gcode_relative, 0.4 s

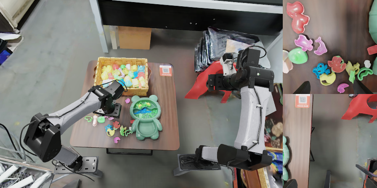R 280 -355 314, 48 0 -88, -2 -100 -1, 92. L 233 134 108, 10 -4 -99, -16 -99 3, 59. Camera -120 9 933, 49 -3 -87, -3 -100 2

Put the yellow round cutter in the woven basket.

T2 G91 G1 X-37.8 Y6.1 Z-35.0 A1.4 B2.6 C3.4 S58.7
